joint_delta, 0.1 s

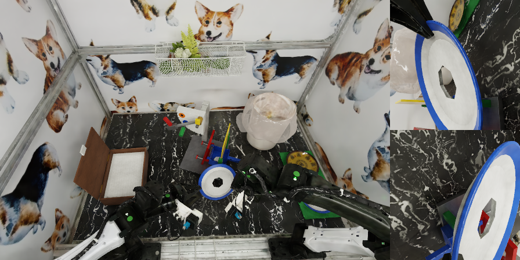R joints 57 64 64 -56 3 -92, 163 -68 218, 33 42 -84, 41 74 53, 4. L joints -47 37 23 -5 17 77, 152 64 206, 38 -87 -32, -42 15 -89, 39. Camera -128 69 894, 63 -1 -77, -3 -100 -1

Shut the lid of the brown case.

R489495508497489511496 L569452504416527470501
